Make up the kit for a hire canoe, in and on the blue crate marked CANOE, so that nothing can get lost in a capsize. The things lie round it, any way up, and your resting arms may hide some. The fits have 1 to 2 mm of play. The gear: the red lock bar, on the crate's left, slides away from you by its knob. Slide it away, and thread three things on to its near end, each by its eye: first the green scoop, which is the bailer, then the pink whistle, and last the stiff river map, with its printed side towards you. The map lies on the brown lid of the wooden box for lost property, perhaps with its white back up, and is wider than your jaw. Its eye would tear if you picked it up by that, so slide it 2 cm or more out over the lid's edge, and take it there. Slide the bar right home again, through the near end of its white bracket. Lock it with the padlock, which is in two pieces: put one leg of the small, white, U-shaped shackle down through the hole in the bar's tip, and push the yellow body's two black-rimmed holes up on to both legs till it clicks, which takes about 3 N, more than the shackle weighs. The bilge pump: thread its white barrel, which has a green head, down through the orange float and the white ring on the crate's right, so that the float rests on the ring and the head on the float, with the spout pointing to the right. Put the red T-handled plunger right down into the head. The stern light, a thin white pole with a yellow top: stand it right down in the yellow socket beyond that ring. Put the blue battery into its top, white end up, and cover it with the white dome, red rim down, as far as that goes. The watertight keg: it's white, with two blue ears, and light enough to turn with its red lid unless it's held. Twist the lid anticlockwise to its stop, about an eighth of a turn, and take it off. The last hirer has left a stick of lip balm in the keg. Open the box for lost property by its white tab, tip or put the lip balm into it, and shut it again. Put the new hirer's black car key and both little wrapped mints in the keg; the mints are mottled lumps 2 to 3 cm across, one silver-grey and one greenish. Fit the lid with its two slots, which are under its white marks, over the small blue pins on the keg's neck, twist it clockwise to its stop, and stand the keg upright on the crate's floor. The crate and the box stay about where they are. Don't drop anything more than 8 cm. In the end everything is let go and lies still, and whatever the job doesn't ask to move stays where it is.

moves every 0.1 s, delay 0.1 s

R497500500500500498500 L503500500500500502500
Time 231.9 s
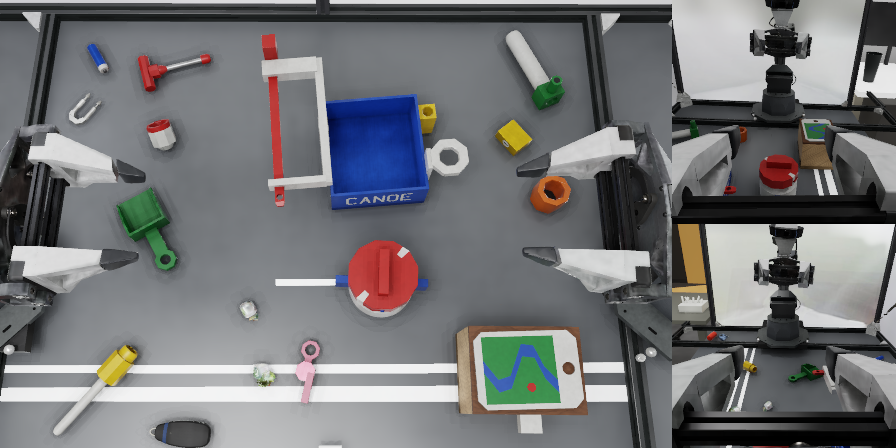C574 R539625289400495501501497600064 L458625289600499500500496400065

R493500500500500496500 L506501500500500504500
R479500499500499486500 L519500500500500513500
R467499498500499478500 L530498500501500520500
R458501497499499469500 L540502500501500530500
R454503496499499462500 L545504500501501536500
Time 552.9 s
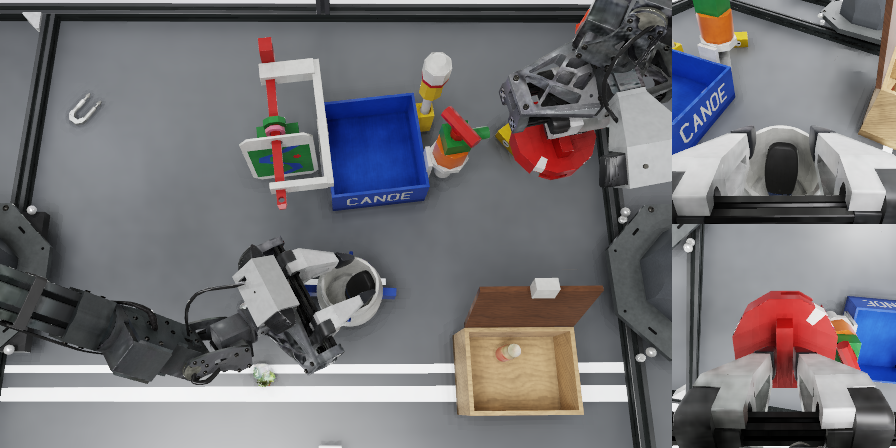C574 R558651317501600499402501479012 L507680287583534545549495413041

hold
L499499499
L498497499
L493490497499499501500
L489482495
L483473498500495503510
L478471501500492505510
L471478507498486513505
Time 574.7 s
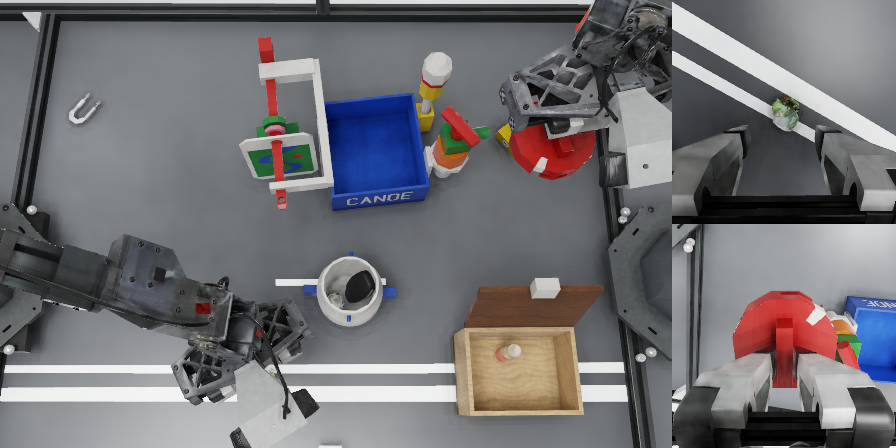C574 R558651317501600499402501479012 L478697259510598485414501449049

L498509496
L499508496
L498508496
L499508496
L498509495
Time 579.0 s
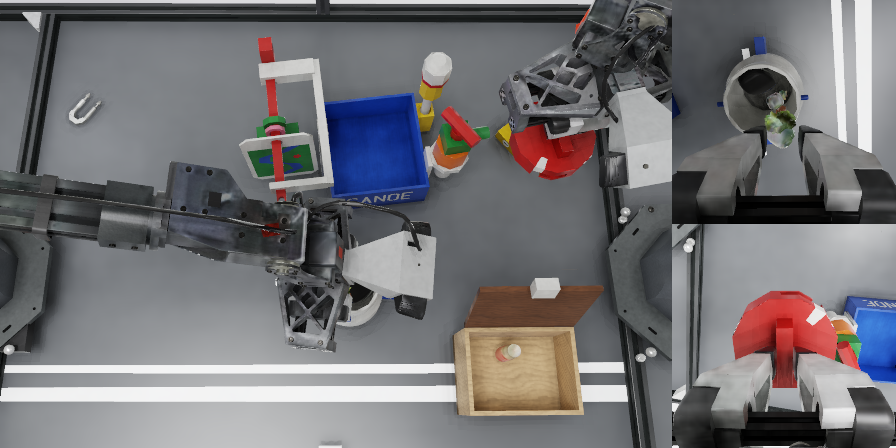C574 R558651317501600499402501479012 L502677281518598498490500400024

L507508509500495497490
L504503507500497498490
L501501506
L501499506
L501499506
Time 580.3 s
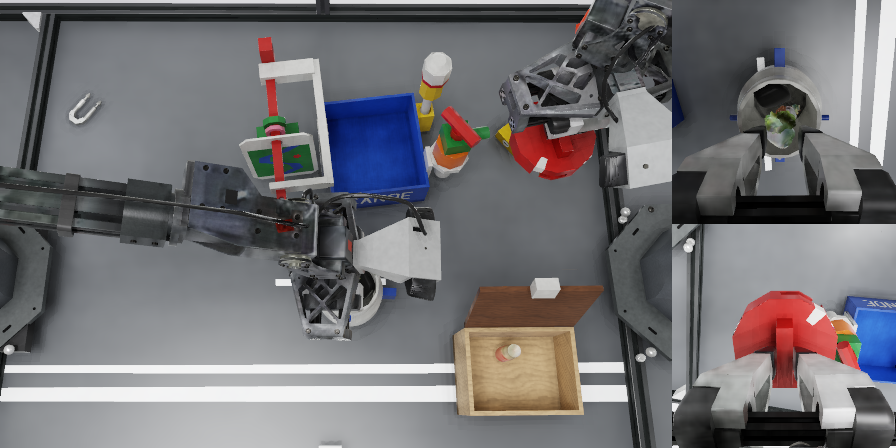C574 R558651317501600499402501479012 L504681284519598500496500400024

L500496500
L500497500
L500496500
L500496500
L500497500
L500497500
L501497500
L501496500
L501496500
L501496500
L501496500
L501496500
L501496500
L501496500
L501497500
L501498500
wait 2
L500500500
L500501501
L500505501
L500508502
L498509502
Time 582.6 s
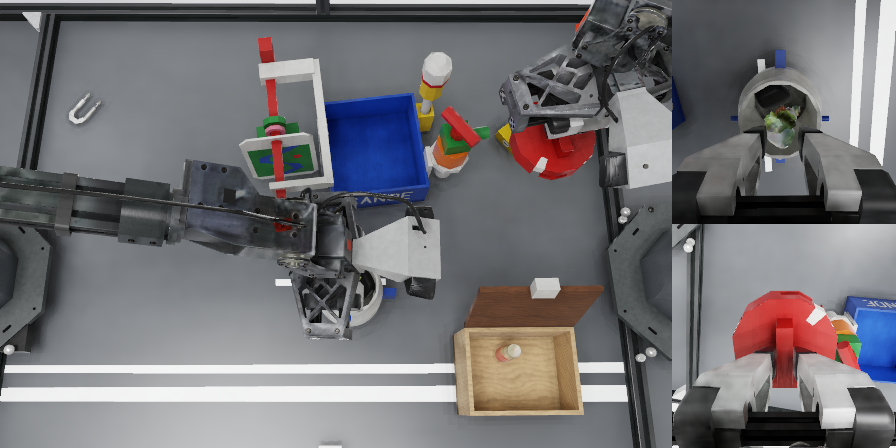C574 R558651317501600499402501479012 L504681284521598500496500400024

L498510501
L498512501
L498512501
L497515501
L497517501
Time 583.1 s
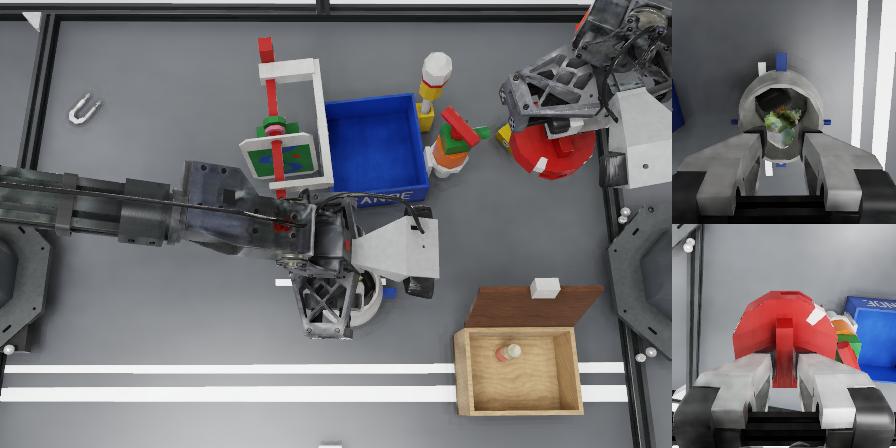C574 R558651317501600499402501479012 L505682284522597500496500400024

L497517501
L496518501
L496520501500500503490
L496519501500500503490
L496518501500500503490
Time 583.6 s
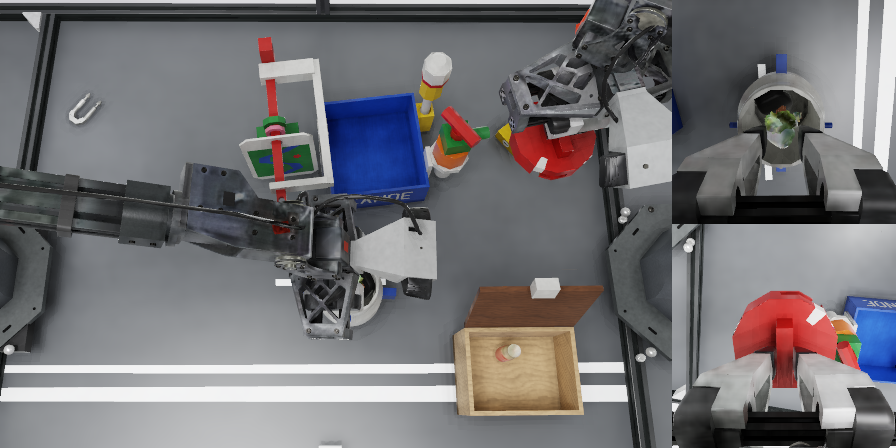C574 R558651317501600499402501479012 L505683284523597500497500400024

L496516501500500504514
L496515501500500504507
L496514501500500504500
L497514501500500503500
L497513501
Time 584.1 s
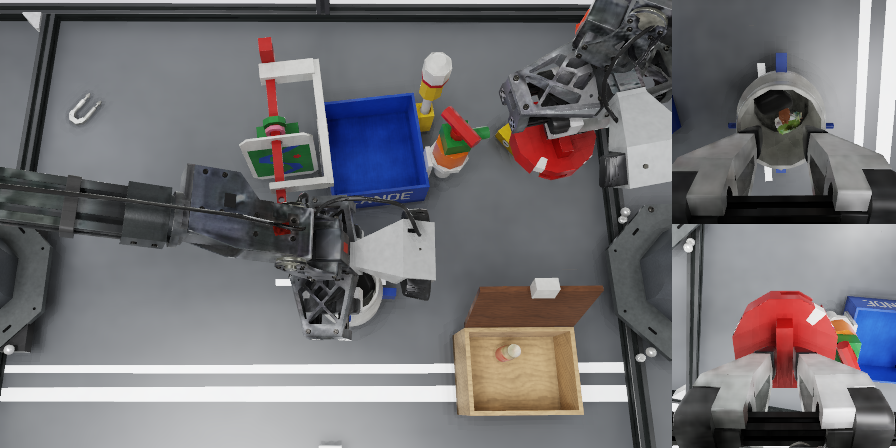C574 R558651317501600499402501479012 L505684284523597500497500400030

L497514501500500503500
L497514501500500503500
L497514501500500503500
L496514501500500503500
L496514501500500503500
L496513501500500503500
L497513501500500503500
L497513501500500503500
L497513501500500503500
L497513501500500503500
L497513501500500503500
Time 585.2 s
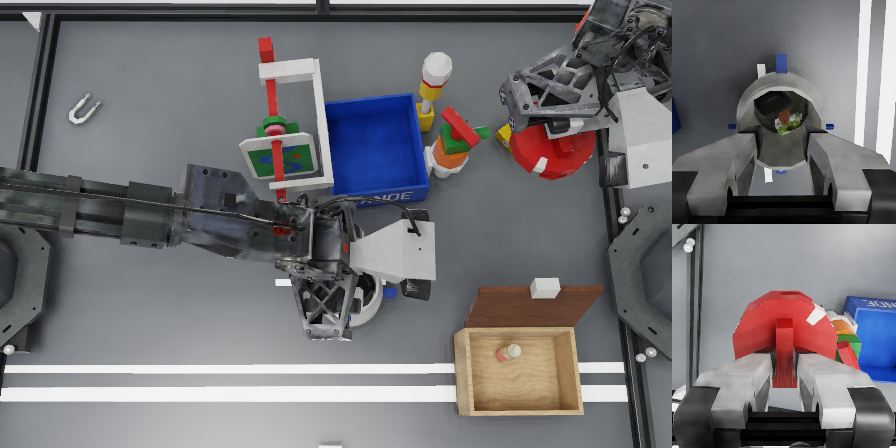C574 R558651317501600499402501479012 L505685284523597500497500400030

L497510501
L497507500
L498504500
L499503500
L499502500
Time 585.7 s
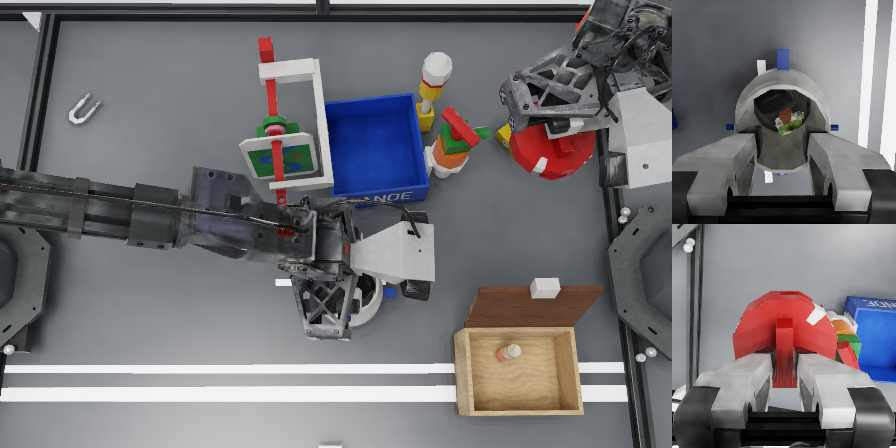C574 R558651317501600499402501479012 L504687285521598500497500400030

L499502500
L499502500
L499502500
L499502500
L499502500
L500502499
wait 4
L500498500
L500496500
L500488500
L500479500
R497500499500499500490 L499467504502499495500
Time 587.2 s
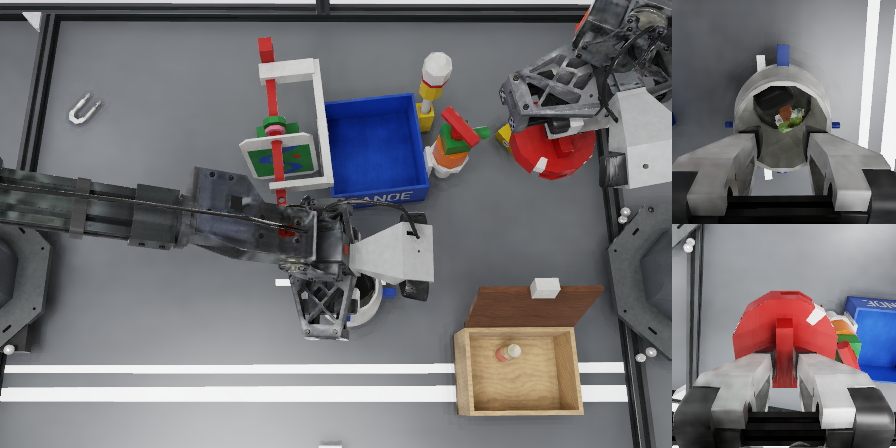C574 R558651317501600499402501479012 L503687285519598499497500400030

R493501498500498500490 L497458506504497490500
R476501494500494500490 L486456512507495479500
R461501491500491501490 L475461514508494472500
R446503483500488501490 L464466507506497466500
R438505478501487501490 L455472497504502463500
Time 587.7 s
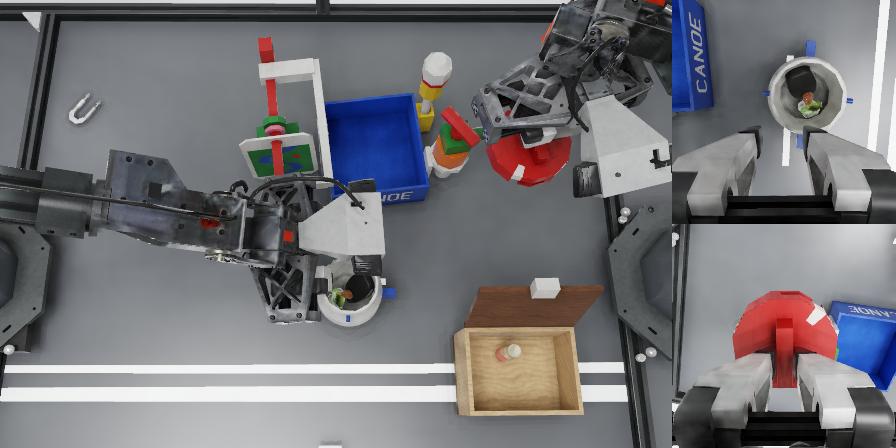C574 R550652315502600499404501471012 L496674290541591509506507400030

R435508471501486501490 L452483483499508466500
R436510467501486501490 L453492474495513471500
R439513463501487502490 L466513471492514479500
R443515460501487502490 L480523472491514486500
R463508473500492502490 L490523482495509491500
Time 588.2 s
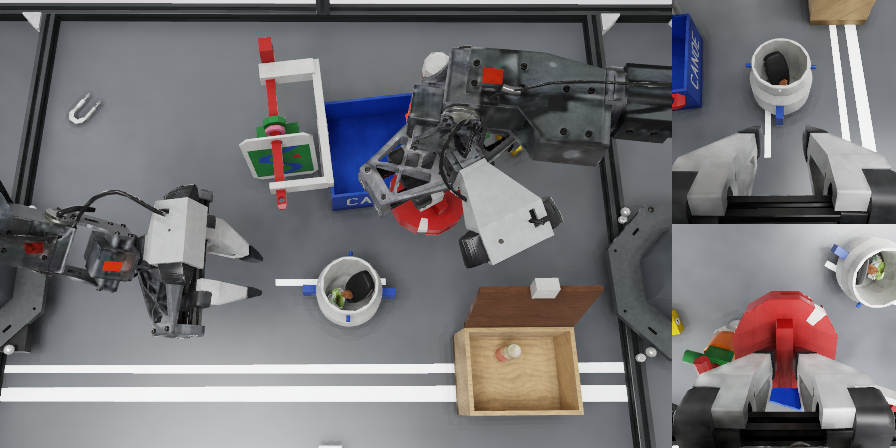C574 R523658302502600500413502451012 L478671283576565497497499400030

R467510471500493502490 L500533498497502491500
R463513466500492502490 L508544507497498490500
R465519464500491502490 L512544514500495491500
R472521466500492502490 L513539519503493492500
R483519480500496502490 L512529514502495496500
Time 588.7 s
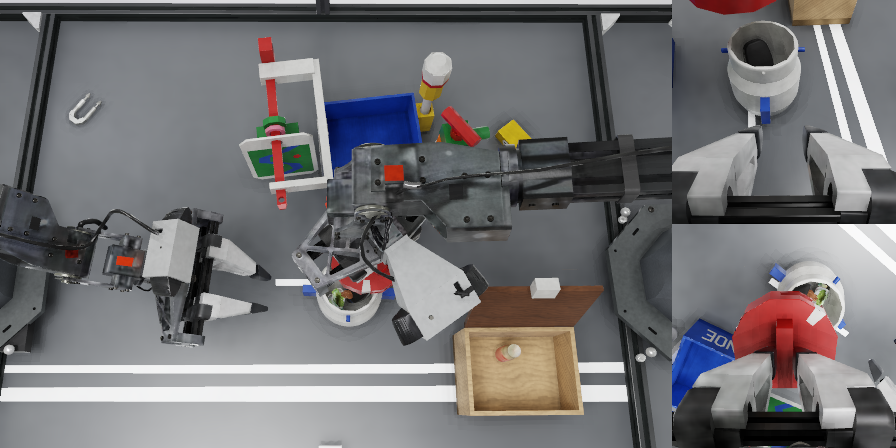C574 R508667287503600500420502440012 L480685283585552493493498400030

R490516491 L512520509501497498500
R494508498 L510511504
R498504500 L508506501
L505503500
L503502499
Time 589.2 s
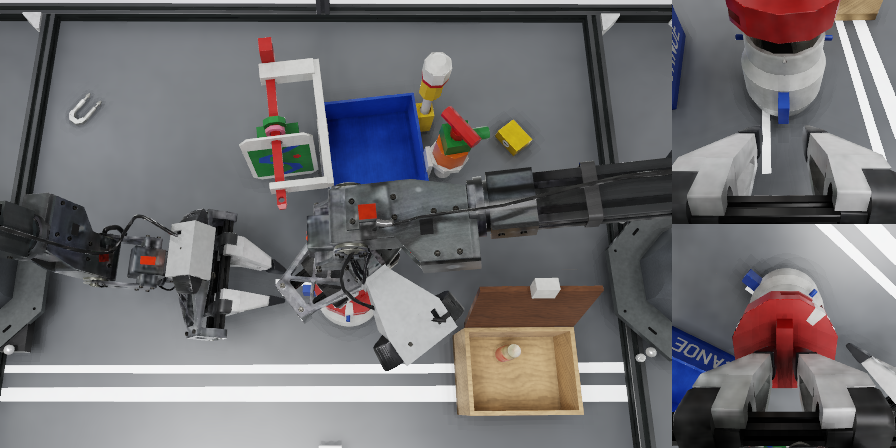C574 R504674284501600500422501438012 L483692286587550497497499400030

R501498500 L502501499
R501498500 L501502499
R501497500 L501502499
R501496500 L501502499
R501496500 L501502499
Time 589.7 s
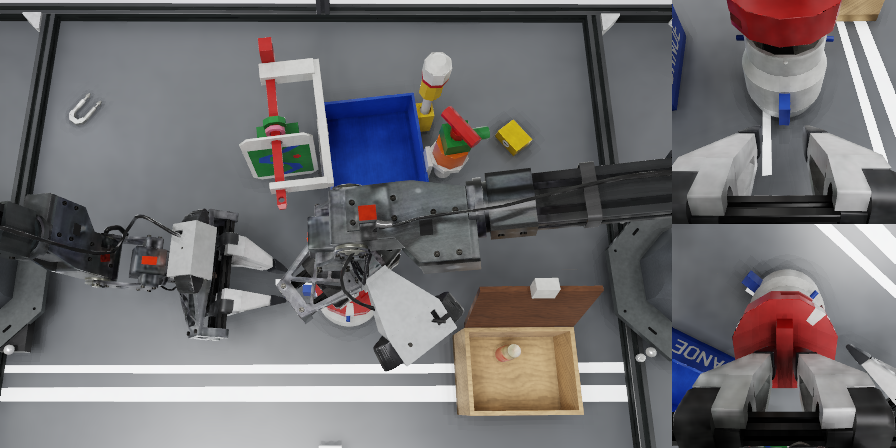C574 R504675284502600500422502438012 L484692286587550497497499400030

R500496500 L501502499
R500496500 L501502499
R500496500 L501502499
R500496500 L501502499
R500495500 L501502499
R500495500 L501502499
R500496500
R500496500
R500496500
R500496500
R500496500
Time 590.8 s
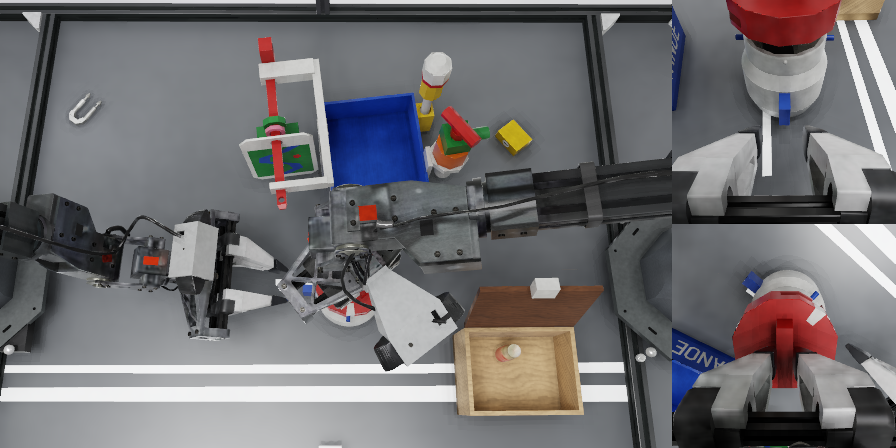C574 R504674284502600500422501438012 L484692286587550497497500400030

R500497500
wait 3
L501501500
L502501500
L505502499
L507503499
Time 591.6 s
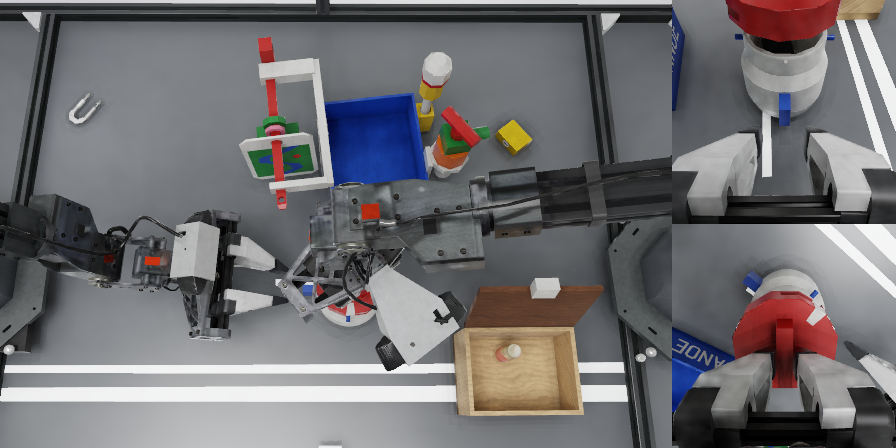C574 R504674284501600500422501438012 L485693286587550497497500400030

L506502498
L505502498
L506502498
L506502498
L507503498
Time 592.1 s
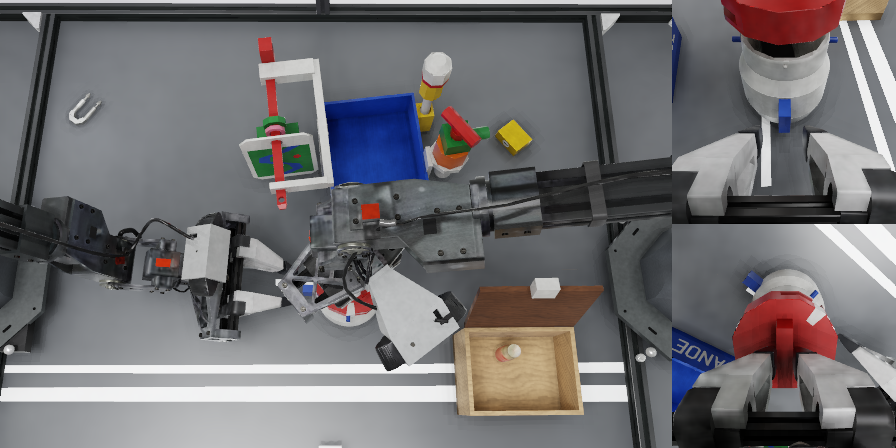C574 R505674284501600500422501438012 L487694286587550497497500400030

L507503498
L506502498
L506502498
L507502498
L506502498
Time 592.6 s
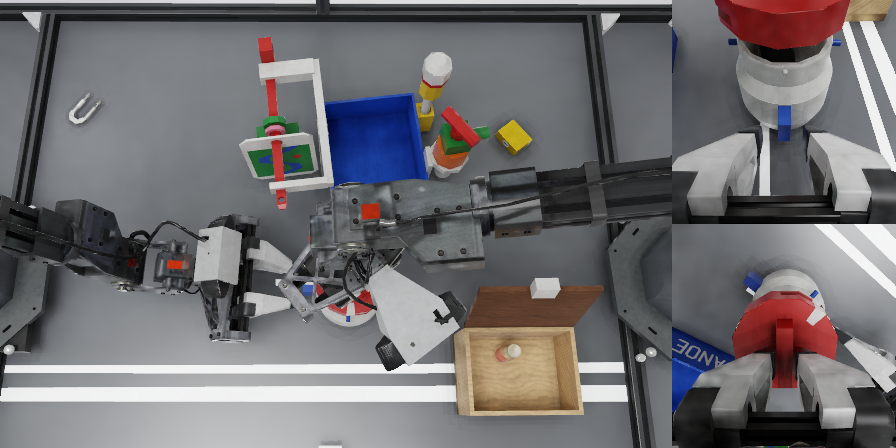C574 R505674284501600500422501438012 L490696286587550497497500400030

L505501498
L504501498
L502500499
hold
L500499499500500500470
